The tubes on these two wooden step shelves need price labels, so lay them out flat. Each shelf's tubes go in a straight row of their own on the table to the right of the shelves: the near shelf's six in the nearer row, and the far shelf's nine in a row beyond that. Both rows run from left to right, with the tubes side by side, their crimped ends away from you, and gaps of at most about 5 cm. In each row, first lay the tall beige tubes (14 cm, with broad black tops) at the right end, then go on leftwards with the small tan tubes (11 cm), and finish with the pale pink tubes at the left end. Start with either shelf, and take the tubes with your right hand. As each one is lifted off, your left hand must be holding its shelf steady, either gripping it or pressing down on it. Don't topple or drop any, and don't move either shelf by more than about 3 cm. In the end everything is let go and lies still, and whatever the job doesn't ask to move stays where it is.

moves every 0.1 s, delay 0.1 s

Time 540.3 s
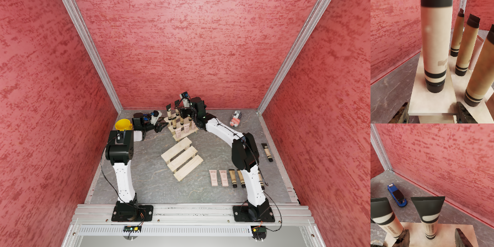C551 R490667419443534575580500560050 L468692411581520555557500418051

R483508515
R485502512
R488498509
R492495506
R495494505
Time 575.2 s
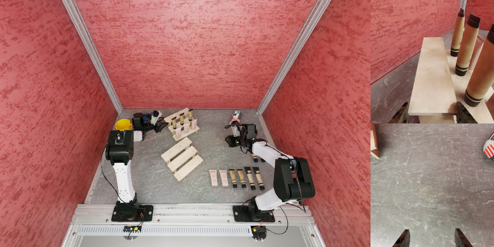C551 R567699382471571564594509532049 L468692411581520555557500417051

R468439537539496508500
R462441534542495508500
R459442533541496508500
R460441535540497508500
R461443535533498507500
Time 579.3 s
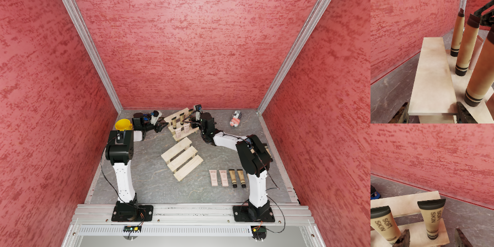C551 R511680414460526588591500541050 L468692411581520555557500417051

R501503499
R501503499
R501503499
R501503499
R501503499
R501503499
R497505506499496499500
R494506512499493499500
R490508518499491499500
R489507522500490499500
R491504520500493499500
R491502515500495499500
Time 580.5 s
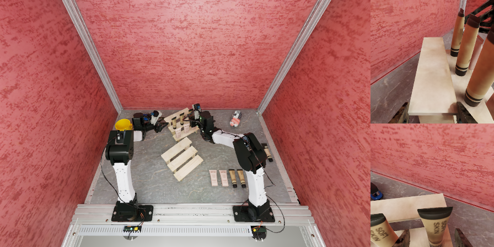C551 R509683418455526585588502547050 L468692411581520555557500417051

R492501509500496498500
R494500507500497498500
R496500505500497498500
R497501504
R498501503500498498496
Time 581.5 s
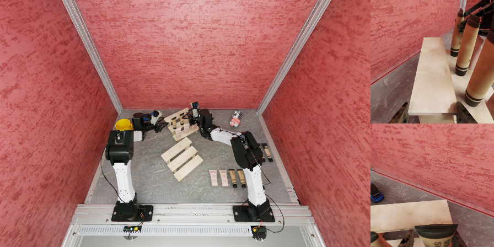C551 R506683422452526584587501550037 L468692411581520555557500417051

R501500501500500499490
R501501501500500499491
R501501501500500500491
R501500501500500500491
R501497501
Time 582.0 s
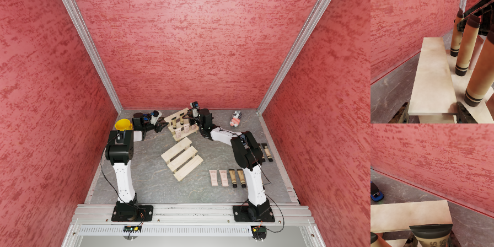C551 R506683422451526583586500551032 L468692411581520555557500417051

R501492500
R502487498
R503481495
R503481495
R503482495
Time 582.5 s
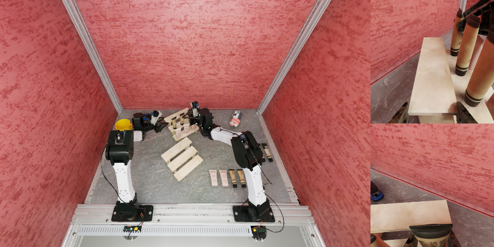C551 R506683422451527583586500551032 L468692411581520555557500417051

R503482495
R503482496
R503481496
R502481496
R502482496
R501483498503500502490
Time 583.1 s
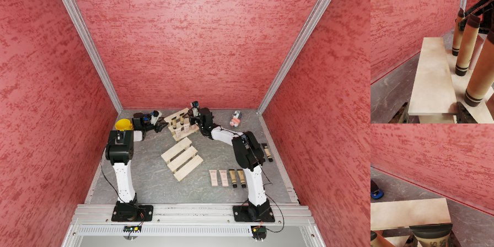C551 R507682421452530582586500550032 L468692411581520555556500417051

R500486499503500502490
R500493500
hold
hold
hold
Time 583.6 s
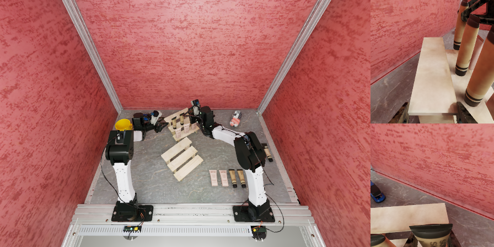C551 R507679421451528583586500550032 L468692411581520555556500417051

hold
hold
hold
hold
R499502500
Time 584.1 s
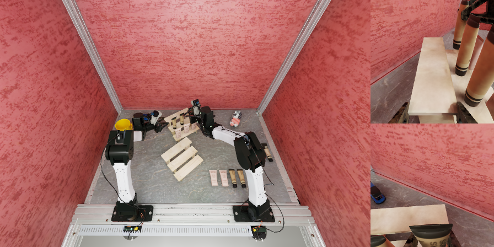C551 R507678421451526583586500550032 L468692411581520555556500417051

R499502500
R500503500
R501491502
R503480504
R509467504
R514452504
R524448498500501500490
R530449493499501500490
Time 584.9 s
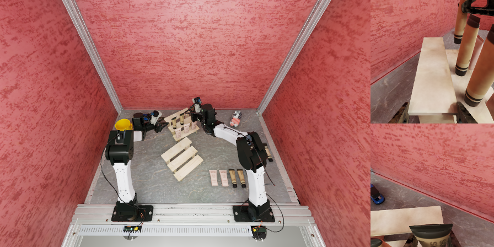C551 R511672422452528583587501550032 L468692411581520555556500417051

R535461487494502498490
R537477484488502496490
R538495480482503495490
R538506477478503494490
R539510475477504494490
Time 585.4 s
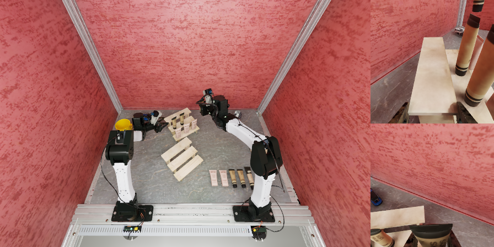C551 R525660419456535583589503546032 L468692411581520555556500417051

R539509474477504495490
R539508472478504496490
R538508472479504496490
R537510471478504496490
R536511470478504496490
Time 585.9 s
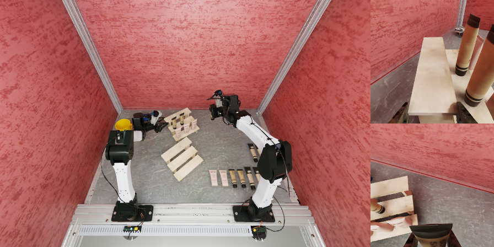C551 R543664411466559573593507537032 L468692411581520555556500417051

R536513469478504496490
R536515468478504496490
R536515468478504496490
R535515468479504496490
R534517467478503496490
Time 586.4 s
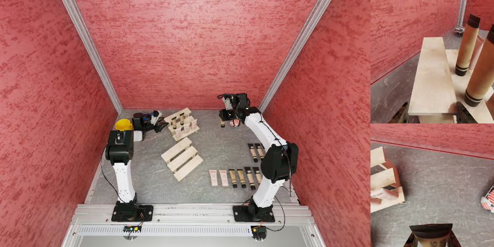C551 R558670403475577559596511527032 L468692411581520555556500417051

R533520467478503495490
R532521467478503495490
R531526468477502495490
R531531468475503495490
R532535469474503495490
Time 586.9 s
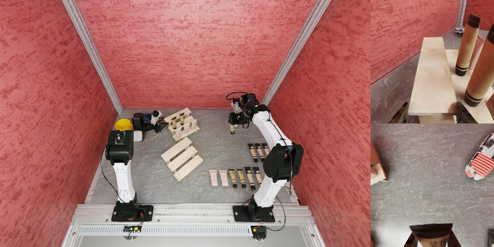C551 R571675395482587545598511519032 L468692411581520555556500417051

R532539469473503495490
R532540468473503495490
R531539468473503495490
R530538468474503495490
R528538468474503495490
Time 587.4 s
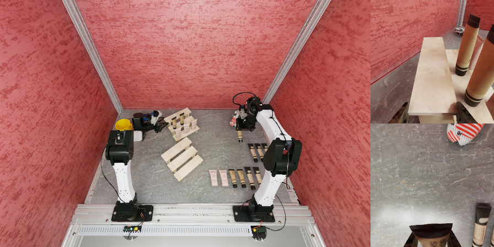C551 R585687388489597522599509508032 L468692411581520555556500417051

R527539467473503495490
R526540468473503495490
R525541469473504495490
R523543469473504495490
R520541470473503495490
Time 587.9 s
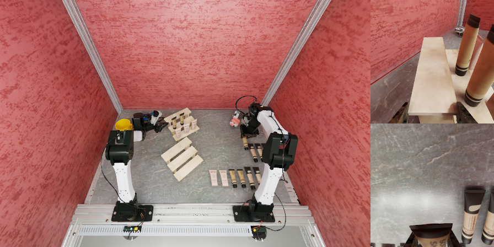C551 R595701382496600500600504500032 L468692411581520555556500417051

R513530474478502496490
R509526476481502497490
R506522478484502498490
R505522479485502498490
R505523479485502499490
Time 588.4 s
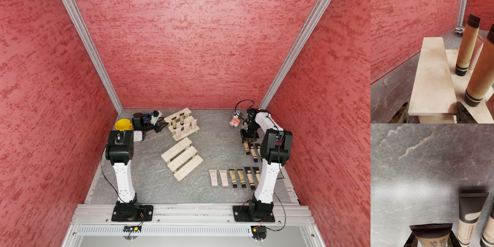C551 R599711379499599488600501497032 L468692411581520555556500417051

R504519480486501499490
R502518481487501499490
R501516481488501500490
R500517481488501500490
R500518480488501500490
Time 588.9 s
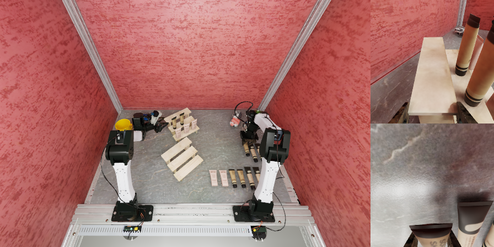C551 R600715380499599486600500496032 L468692411581520555556500417051

R500520479488501500490
R500521478488500500490
R500518478488500500490
R500514479488500500490
R500512479488500500490
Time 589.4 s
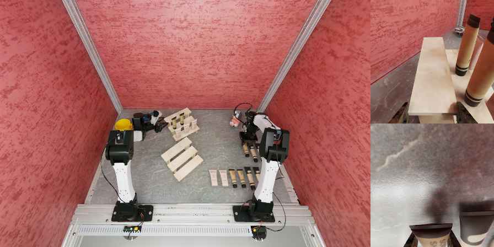C551 R600717380500599486600500496032 L468692411581520555556500417051

R500511478487500500490
R499511478487500500490
R499511478487500500490
R499508479488500500490
R499504483491500501490
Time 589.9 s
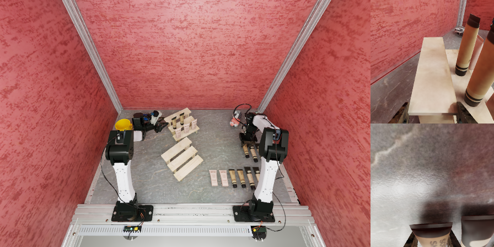C551 R600720378500598482600499496032 L468692411581520555556500417051

R499501489494501501490
R499499494497501501490
R499498497
R500498499
R500498501
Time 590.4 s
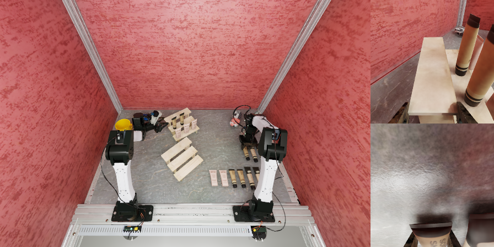C551 R600721374500597475600499496032 L468692411581520555556500417051

R500498502
R500498502
R500499503
R500499502
R500499502
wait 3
R500499501501500500514
R500499501501500500508
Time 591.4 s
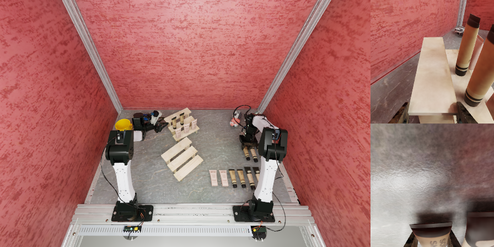C551 R600720374500597475600499496034 L468692411581520555556500417051

R500488501501500500505
R500476502
R498463502504499500500
R496455501506498501500
R484455501512495503500
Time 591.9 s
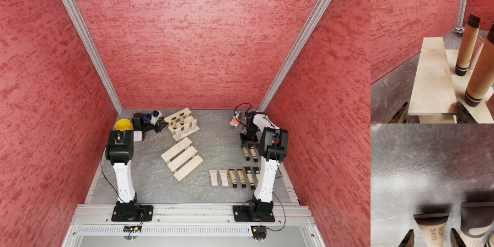C551 R600716375500597476600499496040 L468692411581520555556500417051

R473456506518493505500
R463462510523491507507
R456471513525489508507
R453478518526489508508
R454480521527489508500
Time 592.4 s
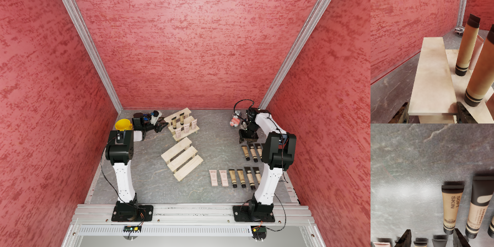C551 R590702376494600498600506503048 L468692411581520555556500417051

R455480524528490508500
R455478525530490508500
R454477526530490508500
R453475526531491509500
R452474528531491509500
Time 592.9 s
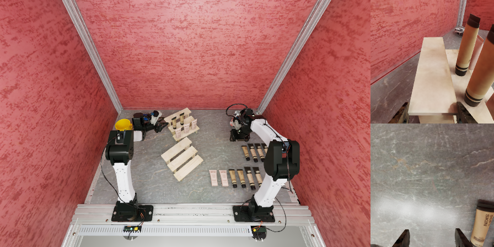C551 R576699379485597521598511517050 L468692411581520555556500417051

R452474528532491510500
R452473528532491510500
R452471528533492510500
R451469529533492510500
R451466529534492510500
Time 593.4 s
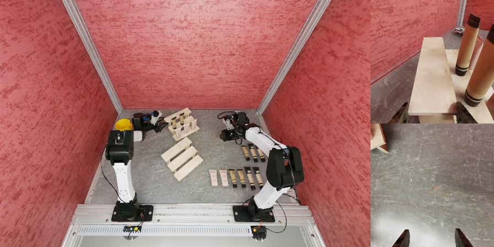C551 R558696384472584546594513532050 L468692411581520555556500417051

R451464529535491511500
R451463527535491511500
R451461527535491511500
R450458526536491512500
R450459526536492512500
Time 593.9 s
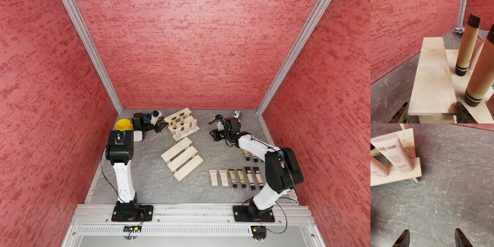C551 R541692390458564565588510546050 L468692411581520555556500417051

R451464524535492512500
R452470522532493510500
R453471520530493510500
R453469519525495508500
R454467518521497507500
